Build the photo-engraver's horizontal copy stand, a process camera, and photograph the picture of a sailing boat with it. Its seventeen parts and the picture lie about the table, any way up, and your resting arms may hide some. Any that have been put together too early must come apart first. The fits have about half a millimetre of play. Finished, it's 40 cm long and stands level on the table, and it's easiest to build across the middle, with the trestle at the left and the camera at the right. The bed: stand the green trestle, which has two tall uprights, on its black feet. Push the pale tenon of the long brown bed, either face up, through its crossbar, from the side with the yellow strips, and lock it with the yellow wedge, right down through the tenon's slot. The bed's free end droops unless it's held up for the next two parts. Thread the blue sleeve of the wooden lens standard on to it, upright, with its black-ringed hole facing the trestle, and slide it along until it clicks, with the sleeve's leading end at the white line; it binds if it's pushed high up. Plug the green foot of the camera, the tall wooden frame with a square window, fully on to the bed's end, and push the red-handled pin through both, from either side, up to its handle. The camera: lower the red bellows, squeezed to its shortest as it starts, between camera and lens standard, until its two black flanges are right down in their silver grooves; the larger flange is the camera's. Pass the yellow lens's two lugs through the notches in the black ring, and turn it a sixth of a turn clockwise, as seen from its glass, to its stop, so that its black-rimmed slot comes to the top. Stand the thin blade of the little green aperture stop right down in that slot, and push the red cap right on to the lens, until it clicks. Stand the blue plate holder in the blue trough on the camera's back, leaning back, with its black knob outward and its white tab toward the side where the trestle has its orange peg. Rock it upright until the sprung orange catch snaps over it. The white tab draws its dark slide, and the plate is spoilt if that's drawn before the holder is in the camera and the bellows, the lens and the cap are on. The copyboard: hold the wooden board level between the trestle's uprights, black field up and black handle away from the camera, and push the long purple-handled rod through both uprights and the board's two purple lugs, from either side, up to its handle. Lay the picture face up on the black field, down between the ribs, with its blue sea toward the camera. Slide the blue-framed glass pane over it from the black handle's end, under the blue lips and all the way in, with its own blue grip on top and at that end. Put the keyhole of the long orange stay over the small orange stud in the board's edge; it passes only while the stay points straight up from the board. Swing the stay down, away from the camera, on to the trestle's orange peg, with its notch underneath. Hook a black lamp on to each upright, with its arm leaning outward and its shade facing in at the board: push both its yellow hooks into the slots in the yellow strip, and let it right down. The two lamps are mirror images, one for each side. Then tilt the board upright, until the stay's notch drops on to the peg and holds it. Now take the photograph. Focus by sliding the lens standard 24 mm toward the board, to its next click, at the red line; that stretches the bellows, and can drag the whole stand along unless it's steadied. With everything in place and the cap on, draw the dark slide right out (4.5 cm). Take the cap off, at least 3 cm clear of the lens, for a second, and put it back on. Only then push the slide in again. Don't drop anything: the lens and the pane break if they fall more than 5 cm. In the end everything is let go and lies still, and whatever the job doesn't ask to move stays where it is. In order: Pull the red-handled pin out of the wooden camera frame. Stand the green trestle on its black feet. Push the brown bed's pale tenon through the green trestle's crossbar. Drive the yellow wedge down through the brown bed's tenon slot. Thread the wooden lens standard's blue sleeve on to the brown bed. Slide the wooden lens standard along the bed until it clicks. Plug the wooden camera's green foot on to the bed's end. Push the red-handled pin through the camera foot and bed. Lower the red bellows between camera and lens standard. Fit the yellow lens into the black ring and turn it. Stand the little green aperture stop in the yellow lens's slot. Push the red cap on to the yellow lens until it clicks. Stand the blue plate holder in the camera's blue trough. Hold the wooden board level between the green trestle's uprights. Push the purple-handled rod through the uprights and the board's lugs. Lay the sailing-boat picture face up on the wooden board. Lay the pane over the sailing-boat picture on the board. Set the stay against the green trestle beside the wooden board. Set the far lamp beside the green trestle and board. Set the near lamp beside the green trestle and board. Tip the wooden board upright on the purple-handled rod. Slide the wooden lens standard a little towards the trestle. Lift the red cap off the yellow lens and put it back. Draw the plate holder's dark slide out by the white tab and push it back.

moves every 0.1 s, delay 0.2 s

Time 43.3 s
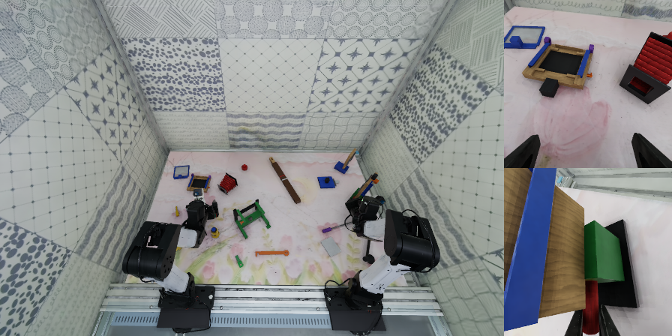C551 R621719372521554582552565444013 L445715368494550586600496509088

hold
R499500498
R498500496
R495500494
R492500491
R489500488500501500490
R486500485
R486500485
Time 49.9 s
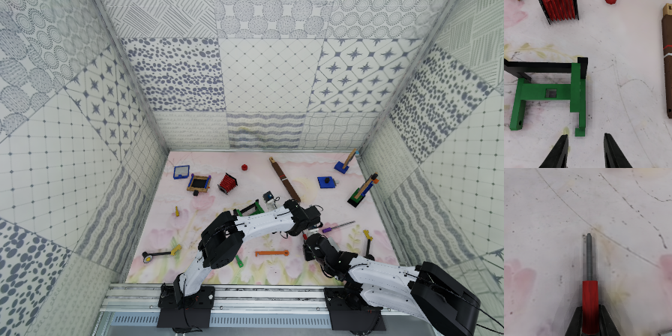C551 R560725327484574565597501524013 L519698344467573560585495553034

L489498500501500509500
L489498500501500509500
L490498499501500508500
L493499499500500506500
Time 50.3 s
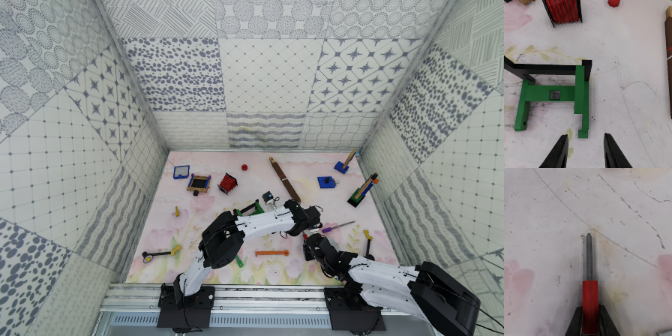C551 R560725327484574565597500523013 L518698345465572560585497553034

L496498499500500503500
L498499499
hold
hold
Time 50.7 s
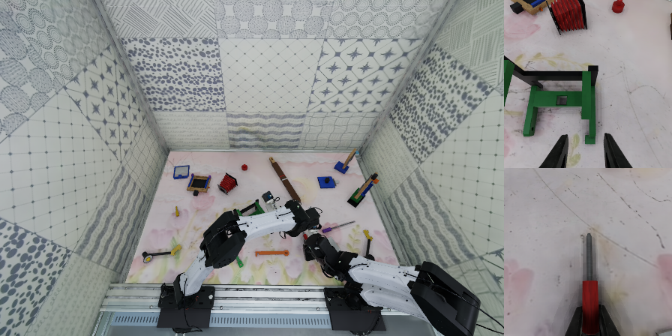C551 R560725327484574565597500523013 L516698345461570560585501553034

hold
R499499500500500500514
R499499500500500500514
R500499500500500500512
hold
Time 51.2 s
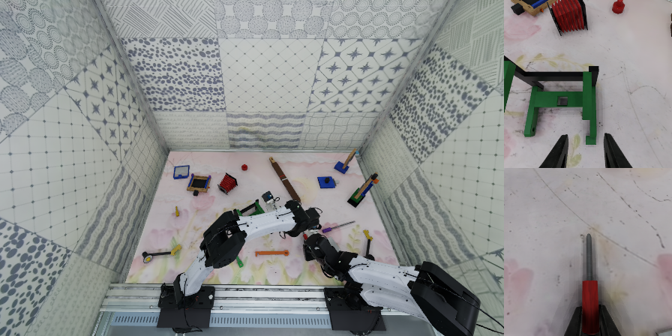C551 R561726327485575565597500523025 L516697344461570560585501553034

hold
R499499501
R499498501
R499498501
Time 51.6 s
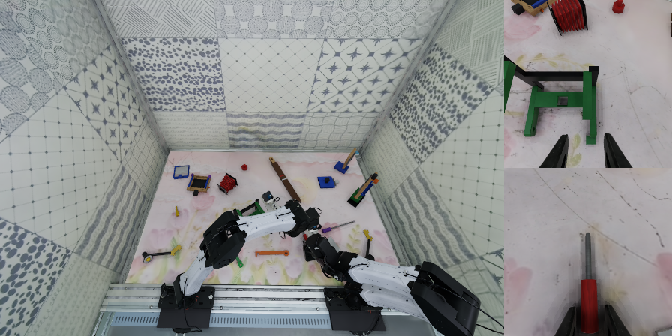C551 R561726326485575565597499523026 L516698344461570560585501553034

R498498501
R498498501
R499499501
hold
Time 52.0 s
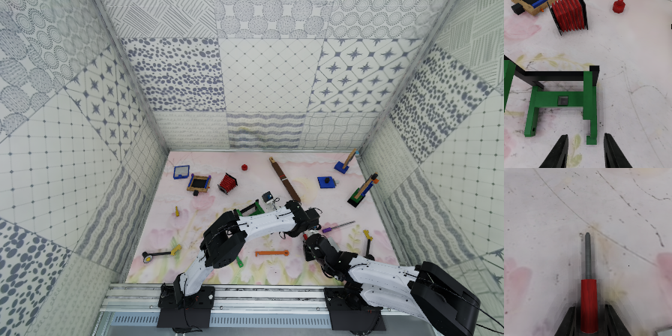C551 R561726327485575565597500523026 L516698344461570560585501553034

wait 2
L500506509501502499500
L500512517502503498500
L499511518502503497500
L498508520502501497500
L496504520503500497500
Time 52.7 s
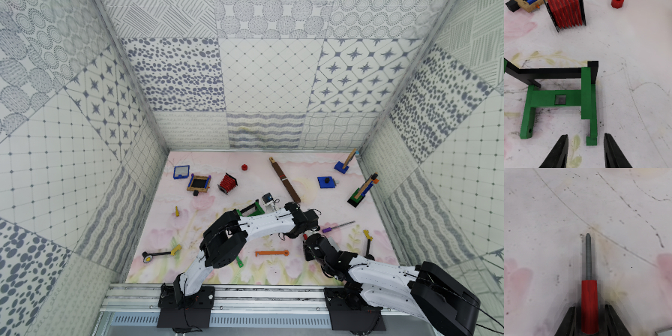C551 R561726327485575565597500523026 L516703345462570561586502551034

L495504518503500498500
L494502514
L495500513
L494498512502500499500
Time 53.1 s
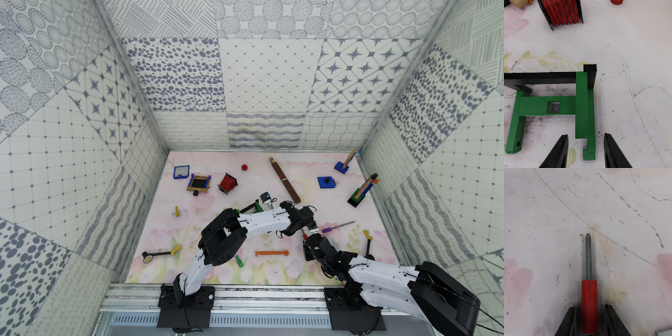C551 R561725327485575565597500523026 L514706349463570561586501551034

L493498512
L492498511502499500500
L492499511
L493499510501499500500
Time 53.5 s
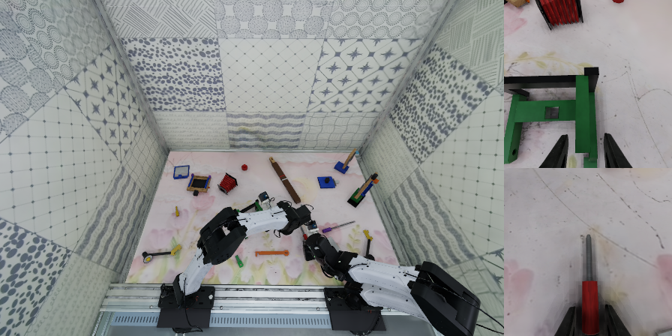C551 R560725327485574565597500523026 L513708350463570561586501551034

L494497509
L496495508
L497495506
L497495506
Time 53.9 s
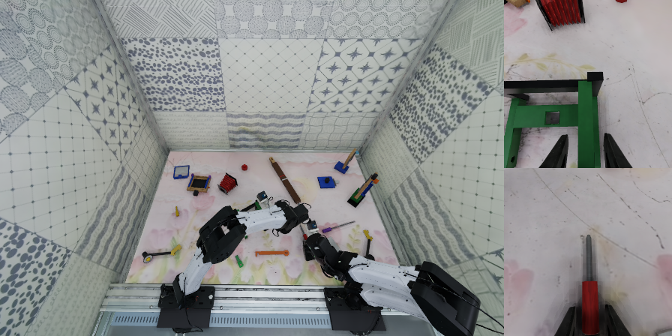C551 R560725327484574565597500523026 L512709352463570560586502551034

L497495506
L497495505
L498496503
L500497502
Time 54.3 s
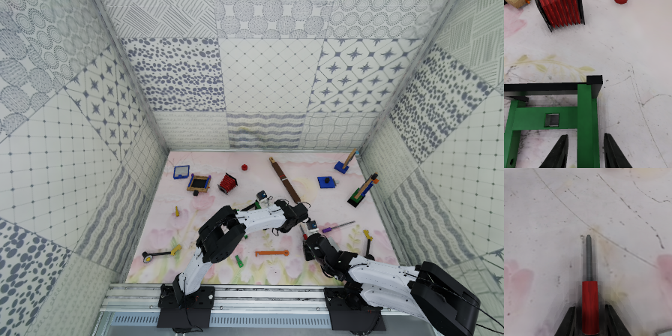C551 R560725327484574565597500523026 L511708353463570560586501552034

L500499501
L500499501501500501466
L500500501501499501466
L500500500501499501487
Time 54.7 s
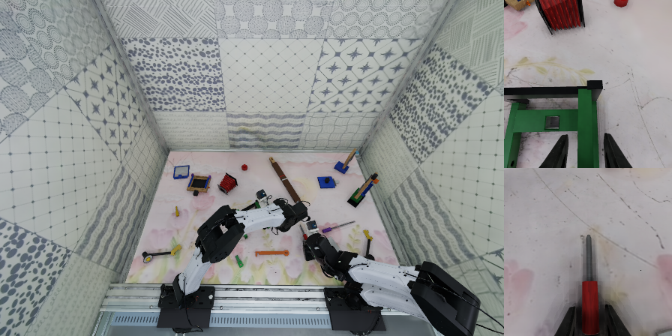C551 R560725327484574565597500523026 L511708353463570561586501552014

L500500500501500501489
L500500500501500501489
L500500500501500501489
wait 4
R507501492497501497500 L497494498497499500490
R514501484495502495500 L495488494493498500490
R512489479496501495500 L488482497484492492490
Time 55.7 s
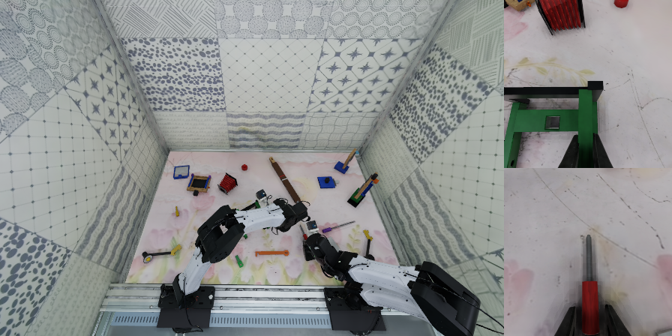C551 R561725327485575565597500523026 L511708353463570561585501552012

R507478477497499497500 L481478502477486485490
R487462502498497499500 L472475509473481478490
R471452527499496501500 L467472509471478473490
R462458550499495500526 L468469505472479469490
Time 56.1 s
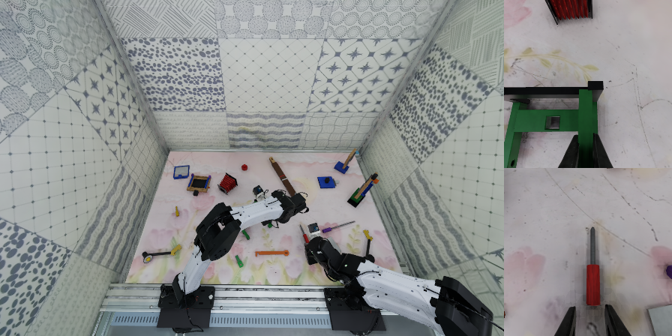C551 R559717323481574564596501528026 L508704356466583544577499563012

R460468559499493500526 L474466502474479465490
R464479565499492500514 L474471503476481461490
R464480570501492502500 L473478506478482459490
R469486575503491503500 L468487506480483456490
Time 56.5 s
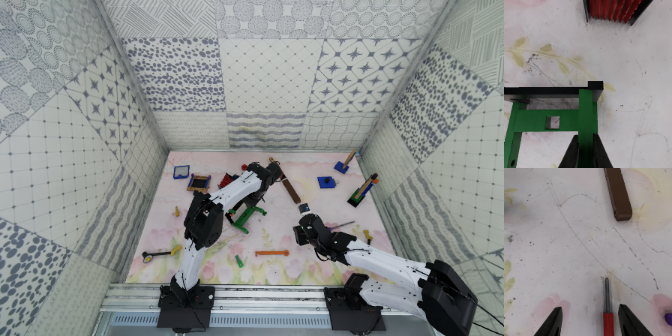C551 R549707341482576562596500529051 L494699364483597515556497583012

R473491576504491503500 L466493507482484455490
R480499577504491503500 L470494505487485452490
R484502579505491503500 L476491508492485449490
R491508579506492503500 L487493510497485446490
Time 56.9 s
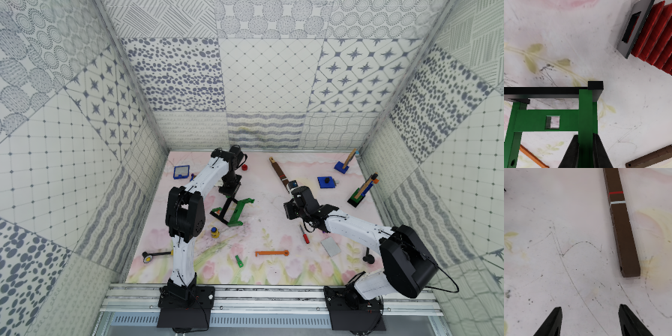C551 R542705367478575562595500532051 L474702370514599495530501595012

R496512578506492502500 L495493513501485445490
R501515567505493502500 L503499511503488450490
R503515558505494502500 L506505510504489457490
R503512540503495502500 L513508505502494468490
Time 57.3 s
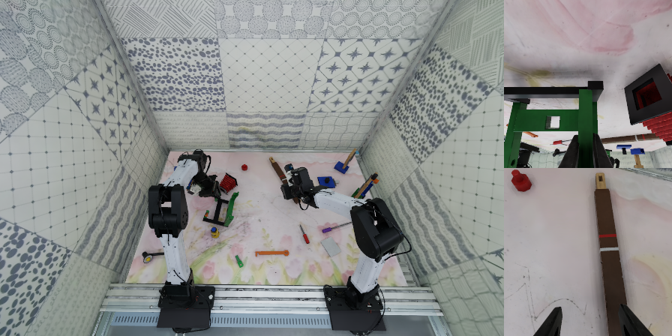C551 R543711392476573564594499535051 L460708373550587496508500600012

R502509529502497502500 L517512501500497477490
R499504516502497502500 L517508501500500485490
R496500509502497502500 L516505500500501488490
R496499505 L514504500500501490490
